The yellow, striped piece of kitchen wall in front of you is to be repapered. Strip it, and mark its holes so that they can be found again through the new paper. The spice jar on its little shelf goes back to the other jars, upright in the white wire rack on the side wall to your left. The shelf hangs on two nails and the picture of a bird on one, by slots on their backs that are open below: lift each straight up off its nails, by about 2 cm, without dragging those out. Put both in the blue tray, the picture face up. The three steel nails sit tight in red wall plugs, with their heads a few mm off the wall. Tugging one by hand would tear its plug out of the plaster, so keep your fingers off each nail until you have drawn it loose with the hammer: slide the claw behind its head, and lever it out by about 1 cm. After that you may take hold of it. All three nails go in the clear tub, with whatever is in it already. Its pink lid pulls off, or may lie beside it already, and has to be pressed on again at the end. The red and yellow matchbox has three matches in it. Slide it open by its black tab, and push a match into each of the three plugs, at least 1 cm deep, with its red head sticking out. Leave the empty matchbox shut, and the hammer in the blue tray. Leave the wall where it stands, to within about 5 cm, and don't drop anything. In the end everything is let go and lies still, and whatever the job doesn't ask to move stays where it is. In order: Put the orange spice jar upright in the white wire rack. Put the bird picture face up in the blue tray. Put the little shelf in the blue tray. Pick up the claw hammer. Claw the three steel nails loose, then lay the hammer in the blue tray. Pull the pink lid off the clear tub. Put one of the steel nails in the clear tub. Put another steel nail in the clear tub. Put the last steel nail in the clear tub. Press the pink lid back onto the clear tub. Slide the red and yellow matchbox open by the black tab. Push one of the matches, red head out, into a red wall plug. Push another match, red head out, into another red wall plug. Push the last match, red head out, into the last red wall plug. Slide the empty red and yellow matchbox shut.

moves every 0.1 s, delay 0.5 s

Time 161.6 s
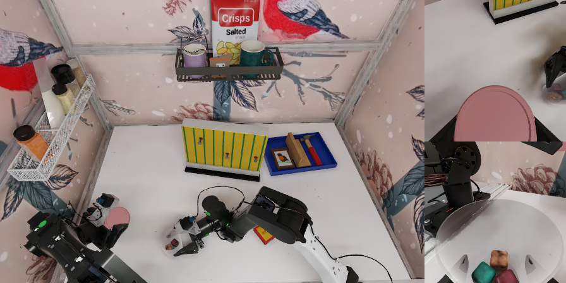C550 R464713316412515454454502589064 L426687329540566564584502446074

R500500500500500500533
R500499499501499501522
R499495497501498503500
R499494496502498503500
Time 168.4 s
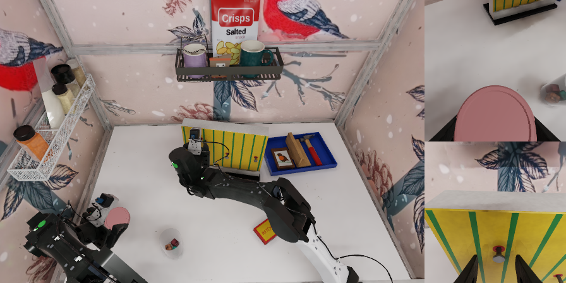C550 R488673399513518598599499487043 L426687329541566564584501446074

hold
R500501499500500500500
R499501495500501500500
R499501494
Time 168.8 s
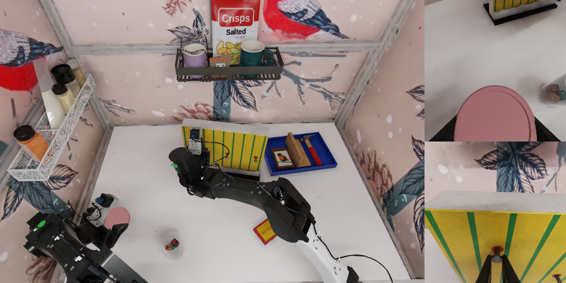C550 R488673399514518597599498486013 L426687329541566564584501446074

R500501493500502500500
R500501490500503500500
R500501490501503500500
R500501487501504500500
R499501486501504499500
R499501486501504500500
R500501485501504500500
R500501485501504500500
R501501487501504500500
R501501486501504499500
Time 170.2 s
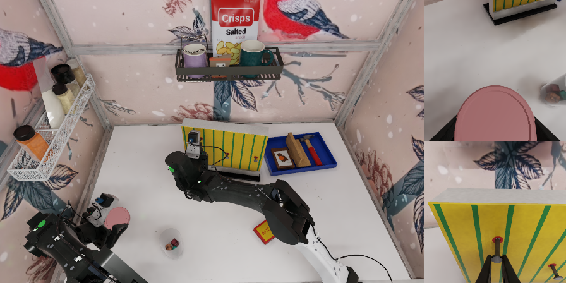C550 R487673395516516597599499484013 L426687329541566564584501446074

R506502495500504499500
R506501496500504499500
R506500496501504499500
R505500496501504499500
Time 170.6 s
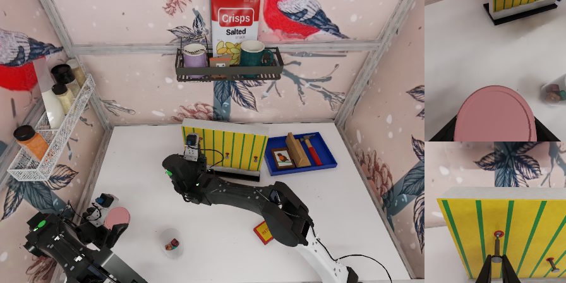C550 R486673392517516597599499483013 L426687329541566564584501446074

R505500496501504499500
R505500497500503499500
R505500497500503499500
R505500497500503499500
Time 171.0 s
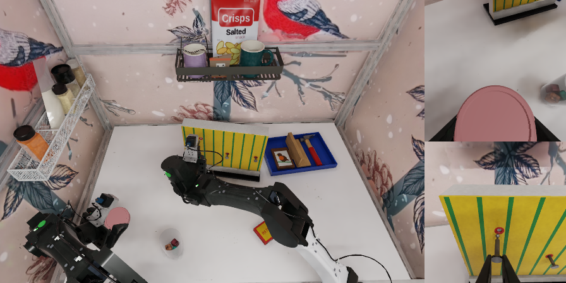C550 R486673391517516597598499483013 L426687329541566564584501446074

R504499496501503499500
R504499497501503499500
R504499497501503499500
R504499497501503499500
R504499497501503499500
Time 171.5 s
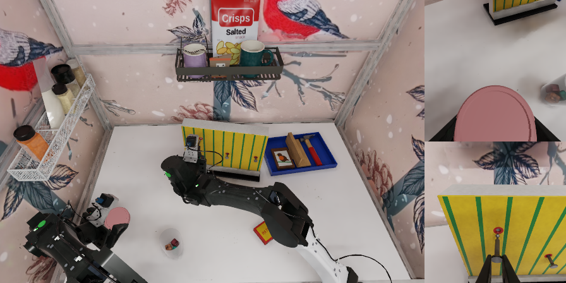C550 R486673391518516597598499482013 L426687329541566564584501446074

R504499497501503499500
R504499497501503499500
R504499497501503499500
R504499497
R502500497
R501501497
R500501497
R500501498
R500501498
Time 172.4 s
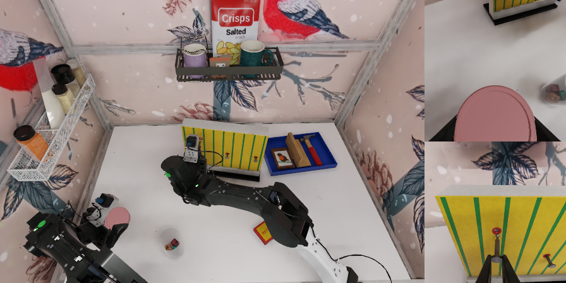C550 R487673391519516597598499481013 L426687329541566564584501446074

R500501498
R499496496500500501500
R497491494501499502500
R496485492501499503500
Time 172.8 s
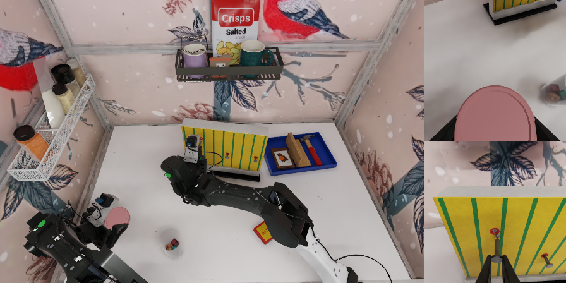C550 R487673391520515597598499480013 L426687329541566564584501446074

R496480490501498504500
R495476478500497503500
R495471466499496502500
R492474453492486497500
R491479445485476493500
R490488445478468490500
R488497447474464488500
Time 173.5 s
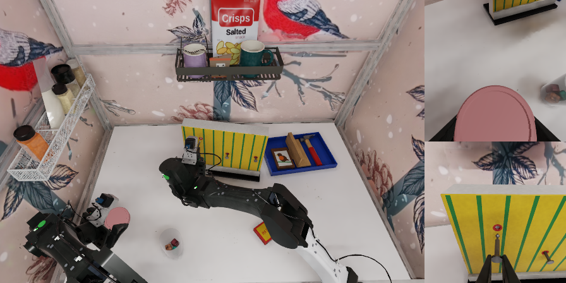C550 R486673389519515597598499481013 L426687329541566564584501446074

R486507447471461485500
R485515444470459482500
R484518440469457481500
R486518437469456481500
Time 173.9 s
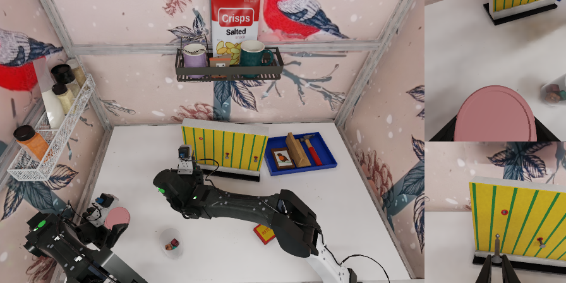C550 R482670375506523597600491496013 L426687329541566564584501446074

R487515435468456481500
R486507433469456483500
R486502432469456484500
R488510429469456482500
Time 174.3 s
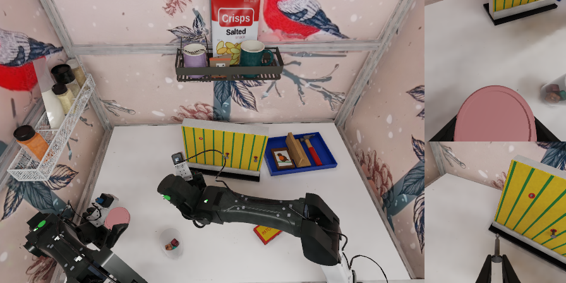C550 R477671361478547585593482533013 L426687329541566564584501446074

R491527431471461481500
R495539432474466481500
R499541439480476485500
R499533449486484490500
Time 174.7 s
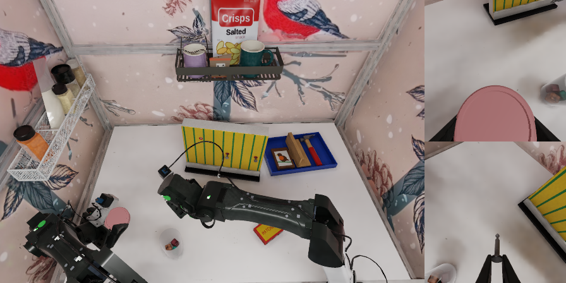C550 R472676346461573556568482571013 L426687329541566564584501446074

R500517466491491496500
R502509480494495498500
R504506490495497498500
R503502493496498499500
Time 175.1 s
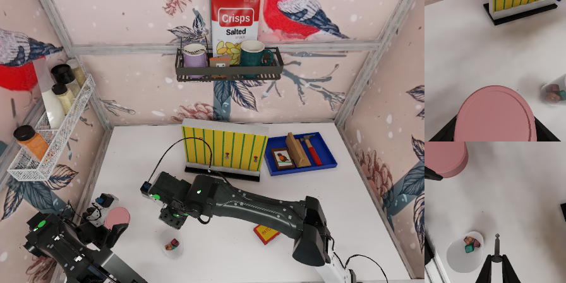C550 R466681330459588524539493592013 L426687329541566564584501446074

R503501493496498499500
R503501494496498499500
R503501494496498499500
R503501494496498499500
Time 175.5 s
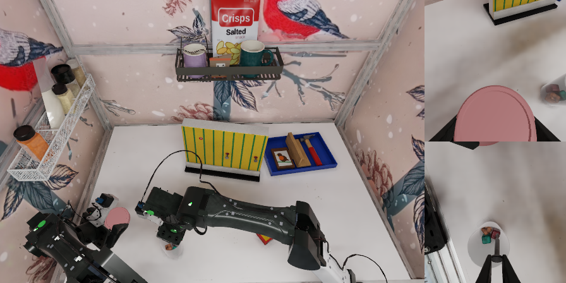C550 R465687321462591515530497595013 L426687329541566564584501446074

R503501494496498499500
R503501494496498499500
R503501494497498499500
R502501496
R502500498
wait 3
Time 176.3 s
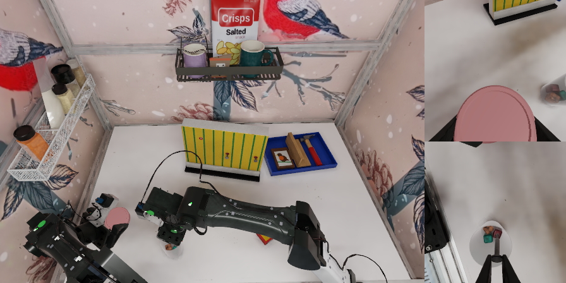C550 R465687320462592513529499596013 L426687329541566564584501446074

R500510498499500496500
R498520497498499493500
R497529496497499491500
R497533495497499489500
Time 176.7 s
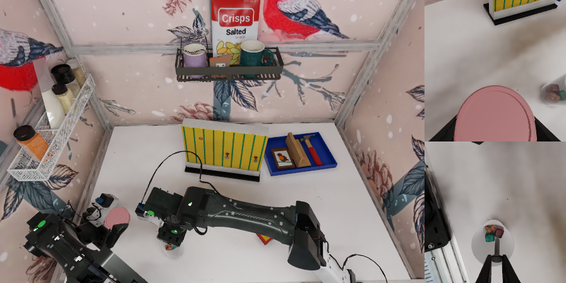C550 R465687319462592511528500596013 L426687329541566564584501446074

R499531494497499489500
R498526495497499491500
R500524496497499491500
R500523496497500491500
R501516496498500493500
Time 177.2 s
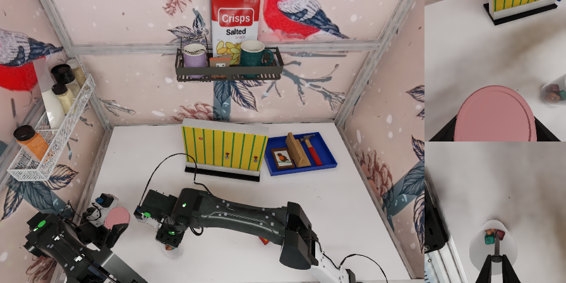C550 R465693319468594509528500596013 L426687329541566564584501446074

R504510496499500495500
R505503496499500497500
R502499496
R502499497
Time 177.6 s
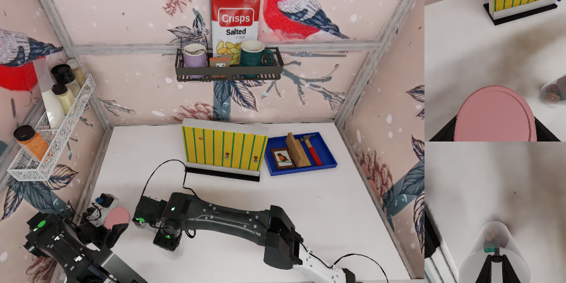C550 R463702319477597507527500596013 L426687329541566564584501446074

R501499497
R501499497
R501499497
R501499497
